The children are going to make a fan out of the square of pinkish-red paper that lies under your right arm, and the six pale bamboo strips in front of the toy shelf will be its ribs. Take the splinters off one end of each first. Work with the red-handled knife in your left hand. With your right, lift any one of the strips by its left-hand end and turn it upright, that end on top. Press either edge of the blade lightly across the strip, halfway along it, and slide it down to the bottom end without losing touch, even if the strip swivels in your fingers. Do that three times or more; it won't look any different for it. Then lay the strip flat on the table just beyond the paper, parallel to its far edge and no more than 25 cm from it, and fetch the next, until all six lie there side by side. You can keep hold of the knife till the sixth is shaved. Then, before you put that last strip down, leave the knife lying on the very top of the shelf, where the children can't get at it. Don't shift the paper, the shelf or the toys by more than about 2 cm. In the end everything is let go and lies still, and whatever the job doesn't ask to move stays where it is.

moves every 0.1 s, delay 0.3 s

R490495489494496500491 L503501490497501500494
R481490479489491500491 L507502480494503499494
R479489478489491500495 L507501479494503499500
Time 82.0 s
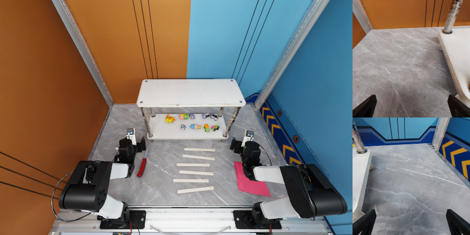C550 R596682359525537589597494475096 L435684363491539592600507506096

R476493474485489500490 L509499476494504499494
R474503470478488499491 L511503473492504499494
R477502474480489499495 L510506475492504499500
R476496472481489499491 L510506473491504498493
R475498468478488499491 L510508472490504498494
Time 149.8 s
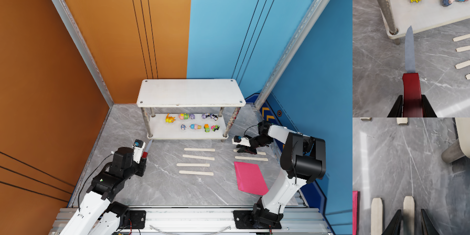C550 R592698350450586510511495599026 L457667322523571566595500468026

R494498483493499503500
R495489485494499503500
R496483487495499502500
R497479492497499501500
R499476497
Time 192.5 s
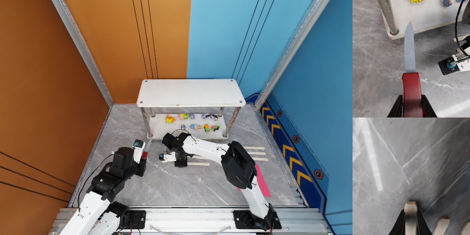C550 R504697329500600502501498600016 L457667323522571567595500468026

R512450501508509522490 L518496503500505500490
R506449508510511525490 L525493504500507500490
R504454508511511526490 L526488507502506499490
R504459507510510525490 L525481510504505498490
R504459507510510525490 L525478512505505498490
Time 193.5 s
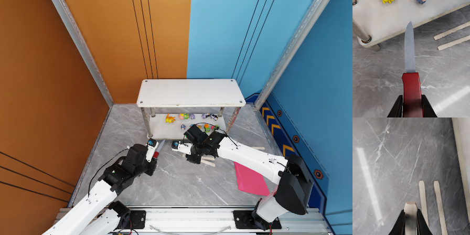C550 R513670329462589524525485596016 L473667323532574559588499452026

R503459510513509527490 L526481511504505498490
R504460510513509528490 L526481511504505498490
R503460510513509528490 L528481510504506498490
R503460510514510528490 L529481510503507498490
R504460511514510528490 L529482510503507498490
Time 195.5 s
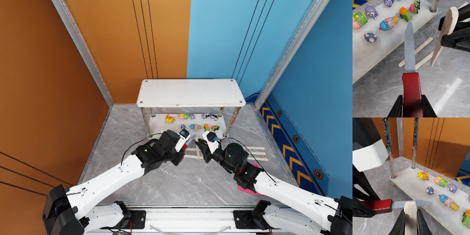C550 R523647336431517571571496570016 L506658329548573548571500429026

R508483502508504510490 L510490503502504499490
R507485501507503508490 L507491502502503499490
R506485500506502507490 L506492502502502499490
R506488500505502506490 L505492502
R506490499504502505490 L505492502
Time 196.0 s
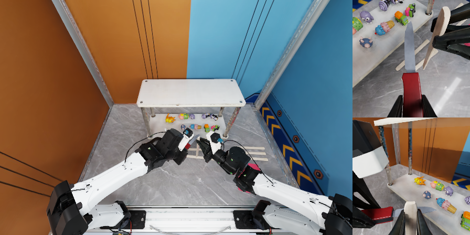C550 R524645337433508574574499567016 L508657330550573547569500427026

R505491499503502504490 L505492503
R503491499503501503490 L504493502
R503492499503501502490 L503495501
R502495499 L501498500
hold
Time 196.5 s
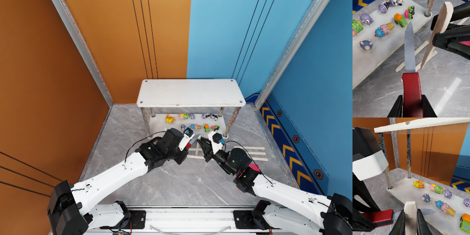C550 R525643337434503575575500566016 L509656330551572547568500427026

hold
hold
R500502500
hold
hold
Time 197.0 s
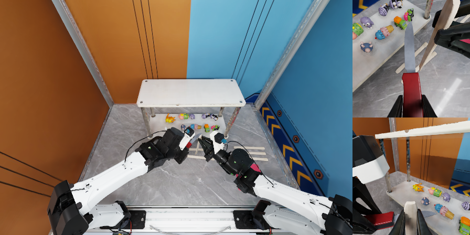C550 R525641337434501575575500566016 L510655330551572547567500426026

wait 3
R499502500
L504504496499502500490
L508508491499504500490
L511508487500505500490
L512507485500506500490
L508522488500504500490
L505538491499503500490
L505551490498503501490
R499494500 L503542490498503501490
R499493500 L505541489498504500490
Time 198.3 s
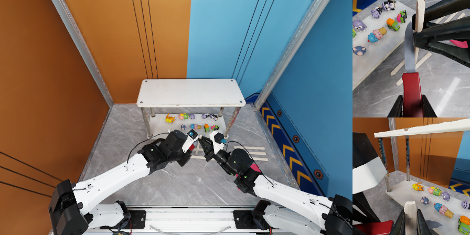C550 R525643337435503576576500565016 L514658328554570546564501423026

R499493500 L507540490499504499490
R499493500 L507548489499505499490
R499494500 L506540488498505500490
R499495500 L505539488499504500490
R500497500 L507536491501504498490
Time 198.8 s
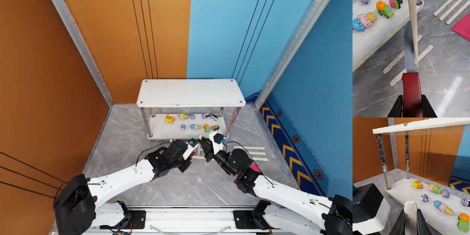C550 R525643337435503576576500565016 L515674326554571544563501422026

R500498500 L507545490500504498490
L504538490499504500490
L494511502500499499490
L487483515502494497490
R499502500 L486478517502494497490
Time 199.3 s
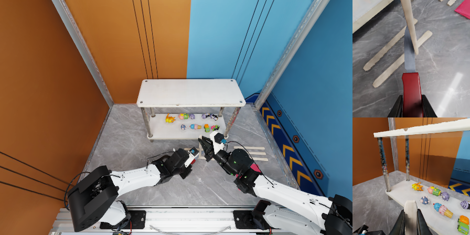C550 R525641337435501576576500565016 L517691322554574540559500419026

R499500500 L486467514502495498490
R500497500500499501490 L490461509
R500495501501500501490 L489456505
R500495500 L489467502
R500493500502500502490 L488471498498499502490
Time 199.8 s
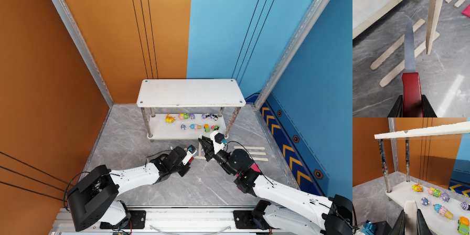C550 R525641337435500576576500565016 L514683327555571544563500422026

R500491501503500503490 L488472495497499504490
R501489501503500503490 L489464496497498504490
R500491500502500503490 L490469497498498502490
R501492500502500502490 L489469496498498502490
R501490501503500503490 L488471494497498503490
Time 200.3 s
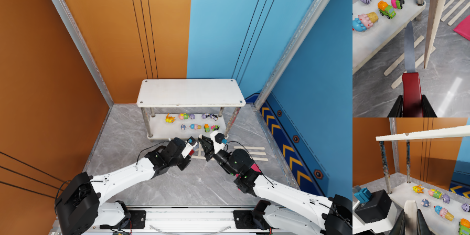C550 R525640337434498575575500566016 L514668329555570545563500422026

R501489501503500503490 L490464494497498503490
R501490501503501503490 L491470495498498502490
R501493501 L494485489498500502490
R501495501 L498500482497502503490
R501497501 L498520483497502503490
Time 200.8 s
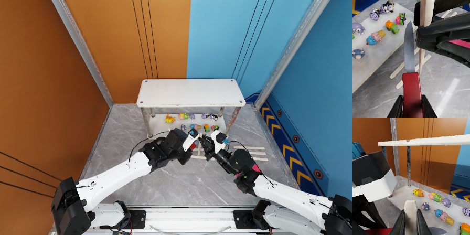C550 R525638336434494575575499566016 L515652330556569546563500422026

R501498501 L499532487
R501498501 L500546487498502502490
R501498501 L500539488498502502490
R501498501 L503536490499503500490
R501498501 L506538492500503499490
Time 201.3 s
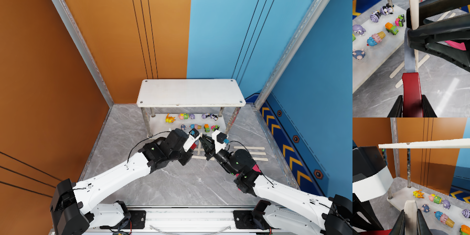C550 R525637336434493575575499566016 L515658327554571544563501422026

R501498501 L507549489499504499490
L505541490499504500490
L506538491499504499490
L508535493501503498490
L508543491501504498490
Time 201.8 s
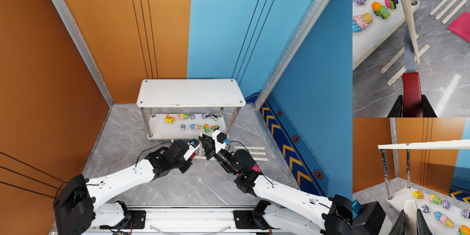C550 R525636337434493575575500566016 L515674323554573542561501421026

L505537491500503499490
L494512503500499499490
L487484516502494497490
R499502500 L486478518502493497490
R500500500 L487466515502495498490
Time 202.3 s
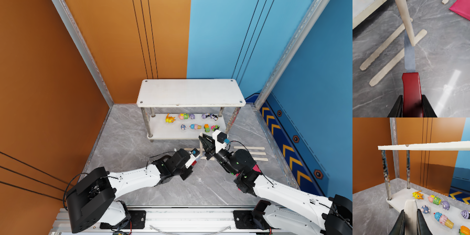C550 R525636337434492575575500566016 L517687321555574539558500418026

R500497500501500501490 L490459509501497499490
R500495499 L489455506
R500496499 L488467502
R501495499502500502490 L487470499498499503490
R501493499503500502490 L487472495497499504490
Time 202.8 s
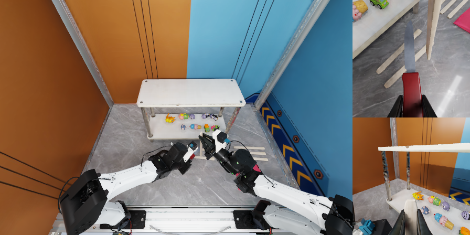C550 R525635337434491575575500566016 L516673327556570544562500422026

R501492499503500503490 L488464496497499503490
R501495499 L489470497
R501496499502500502490 L489469496
R501496499 L489470494498498503490
R501495499502500502490 L490463493498498503490
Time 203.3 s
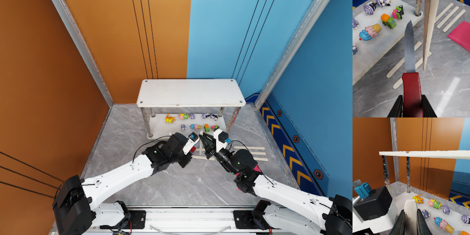C550 R525633337435487575575500566016 L515658329556569545563500422026

R501497499 L491471494499498502490
R501498499 L495487489498500503490
L498503482497502504490
L500521483497502504490
L500533487498502502490
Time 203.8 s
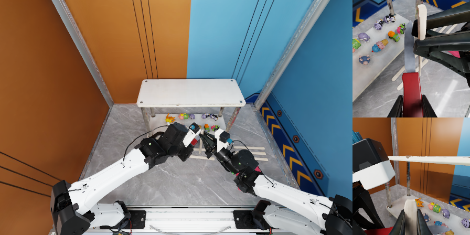C550 R525630336435484574575500566016 L515645329557569545563500422026

L500547486497503502490
L500540487497503502490
L504534489499503500490
L508533492501504497490
R500502499 L508544489500505498490
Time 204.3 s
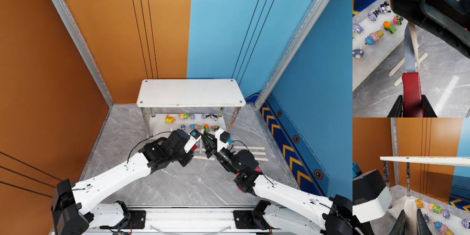C550 R525630336435484574575500566016 L515657325553573543562501421026

L506537489499504499490
L508537489499504499490
L509538490500505498490
L509547487500505499490
L507540488499505500490
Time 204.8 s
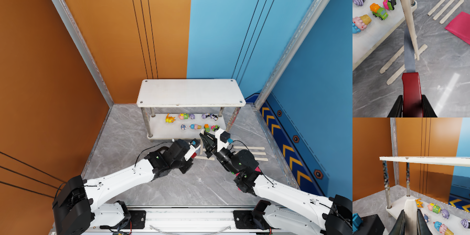C550 R526630337436484575576500565016 L516668323555572543561501420026

L497513500499500499490
L487487514501495498490
R500502500 L485479518502494497490
R500501500500499500490 L486466515502495498490
R500498499501499501490 L490458509
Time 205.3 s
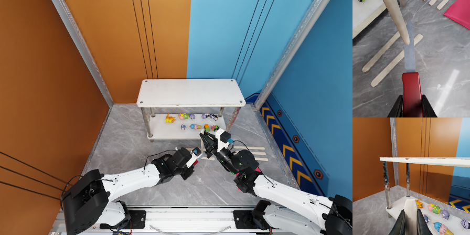C550 R526630336436483575576500565016 L518680321555574539558500419026

R500496499 L490453505
R501496500 L488467502
R501495500502500501490 L487471498498499503490
R502493500503501502490 L487473495497499504490
R502491499503501503490 L488464496497498503490
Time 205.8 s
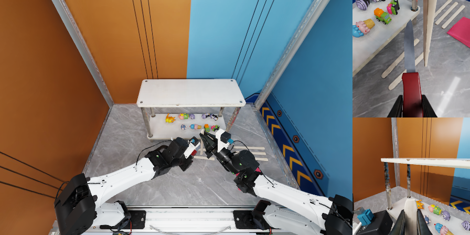C550 R525630336435482574575500566016 L516663328557569545562500421026

R502493500502501502490 L489471497498498502490
R502494500502501502490 L489470495498498502490
R502494500 L488470494497498503490
R502493499503500502490 L490462495498498503490
R502494500 L491472496498498502490
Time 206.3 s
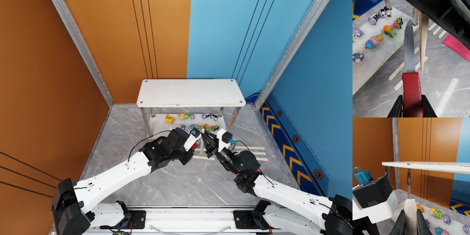C550 R526627336435479573575500566016 L516651328556570544562500421026

R501495500 L495492490497500504490
R501498501 L499511483496502505490
L500529484496502505490
L502540487497502504490
L502554486496503503490
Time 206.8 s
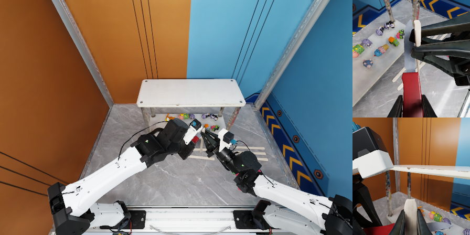C550 R526625335436475572575500566016 L516638327557569545561501421026

L502542486496504502490
R501498501 L505536487498505500490
R500498501 L508533488500505497490
R500498500 L510543486500506498490
R499497500 L507535485499506499490
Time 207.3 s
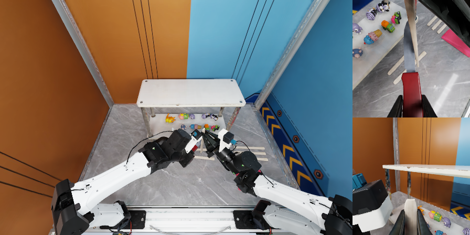C550 R526626335436476573575500566016 L516653325553573543562501421026

R499497500 L509533486499506498490
R499497499 L510537486499506498490
R499497499 L510544484498507499490
R500496500 L509543483497507501490
R501497500 L503524491498504500490
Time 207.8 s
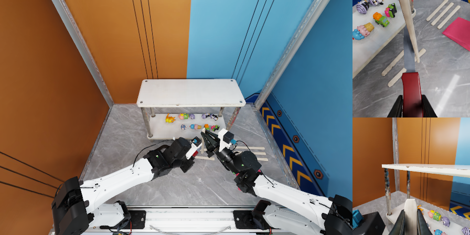C550 R526626336436477573575499566016 L518664323556570544560502420026

R500497500 L498507498499501499490
L494497504
L491495505500498499490
R500502501 L490493506
R500503501 L490491506500497500490
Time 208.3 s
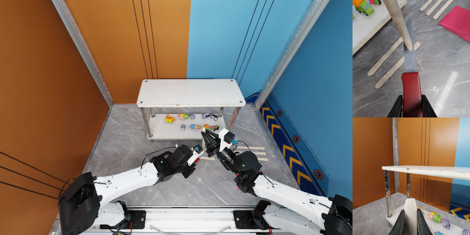C550 R527625335436475573575499566016 L520673320557572539556500417026

R500503501 L490489505
R499503501 L491488505501497499490
R499503501 L490488505501497499490
R500503501 L492491503
R500503501 L493493502
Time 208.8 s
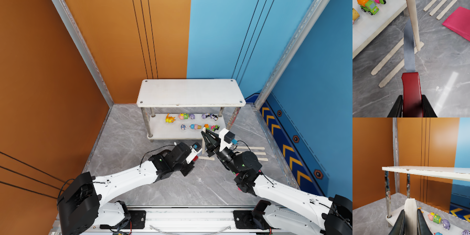C550 R527625335436474573575499566016 L518672322556572540558500419026

R500502501 L494494502
L494494501
L494494502
L494494502
L495494502
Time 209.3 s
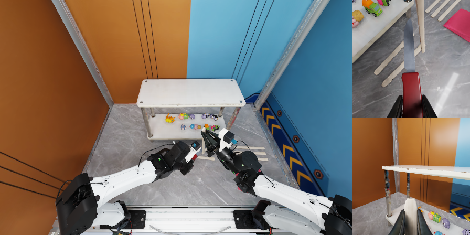C550 R526625336436475573575499566016 L517672323556572541559500419026

L497497501
hold
hold
hold
R506505501498498496490 L484500500500495500490
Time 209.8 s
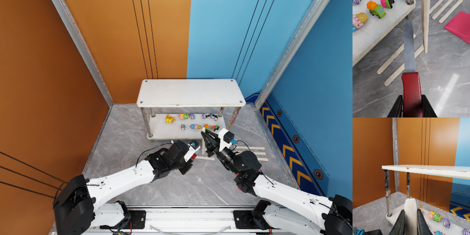C550 R526625336436476573575499566016 L516670323556572542560500420026

R513511503496495493490 L469500500500491500490
R519515504494493490490 L456501499500488500490
R512512500495492492490 L464507497498490502490
R508516497494490490490 L463512497497489503490
R508519498493488489490 L460515496496488504490
R513519499492488488490 L451516496496485504490
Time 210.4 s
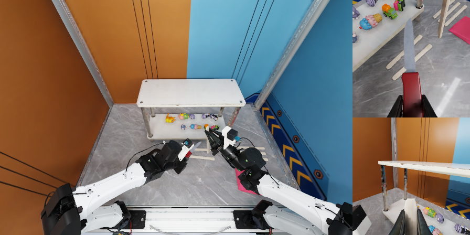C550 R533627339434482573574496567016 L507665324554569548567500425026

R509514498494490491490 L462513496497488503490
R506515494494489490490 L463512497497488503490
R509518495494488489490 L460515496497488503490
R515519497494488487490 L451516496496486504490
R510515497496490490490 L462514496497489503490
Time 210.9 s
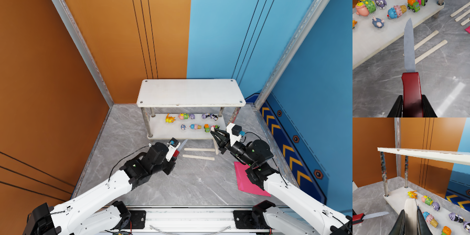C550 R538633340425496567567495574016 L494665324548568555576499435026

R507517495495489489490 L464514496496489503490
R509522495493488488490 L462516495495489504490
R515523498492488487490 L453517495495487504490
R511520497494490490490 L465516494495490503490
R509522494493489490490 L466516492495491503490
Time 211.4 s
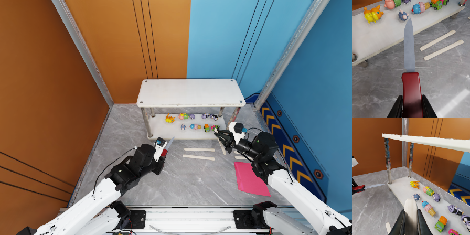C550 R544637342420510559558491581016 L478664324538568562586499449026

R511523493493488489490 L465517492495492503490
R515523496492488488490 L456517493495489503490
R512520495494490491490 L469515493495493503490
R514526492491488489490 L487516493494499502490
R519530492489485486490 L500517493494503502490
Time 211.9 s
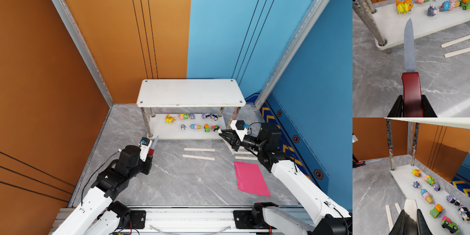C550 R552641345418525551550489586016 L460664324524568569594500467026

R527532496488484483490 L504516494495504501490
R529536492487482482490 L503515496496503501490
R529540484485481482490 L502515496496502501490
R530540482484481482490 L502515496496502501490
R519530478487485487490 L502511497497502501490
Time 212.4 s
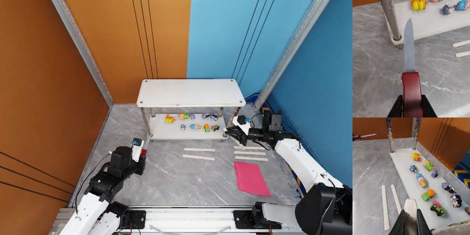C550 R562648351419544539537488592016 L457664324522568570595500469026

R520528479487486488490 L502506499
R523528480487487487490 L501502500
R523525487488489489490
R527529488488491492490
R528529487489492494490
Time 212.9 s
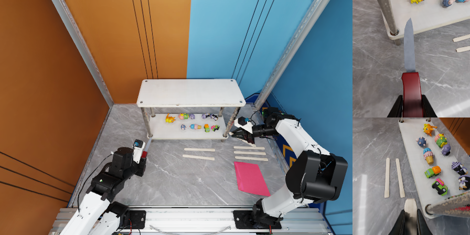C550 R573658352425563521520491598016 L457667322523571567595500468026

R532530491490493496490
R522522489491495498490
R519521493492496500490
R519520497493497501490
R524523504493497502490
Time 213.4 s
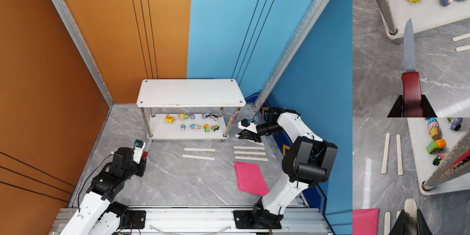C550 R587669355432572513513495599016 L457667322523571566594500467026

R519529509492498503490
R509532513492498503490
R499530514492498503490
R492534507493498503490
R487540500494498503490
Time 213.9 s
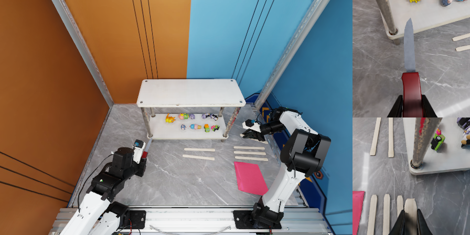C550 R597678362433573512512495599016 L457667322523571566594500467026

R484546494494499503490
R486537491493500503490
R487533490493501503490
R489534490492501504490
R489535488492500505490
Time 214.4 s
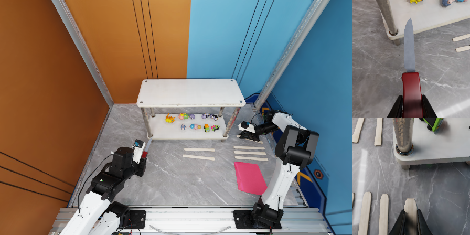C550 R595689367433574511509494599016 L457667323523571567594500467026

R490534488492500505490
R491528487492500505514
R492519487493500504511
R493513486493500504508
R492510485492500505500
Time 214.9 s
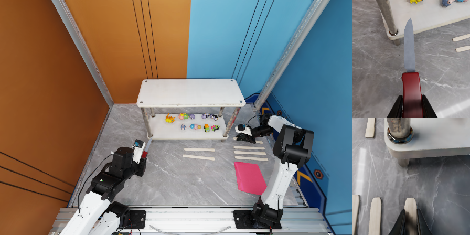C550 R594697368433574511510495599017 L457667323523571567594500467026

R492509484492500505500
R492509483491500505500
R492507484492500505500
R494498486493500503500
R497490489494500502500
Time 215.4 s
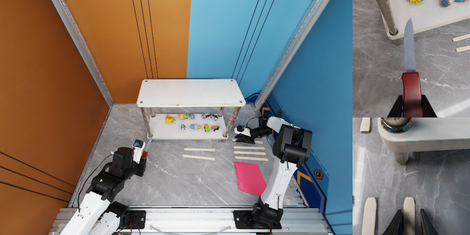C550 R594698368433573511510495599026 L457667323523571567594500467026

R499484493496500500500
R500479497
R501477501
R502475504
R503474505503500498500
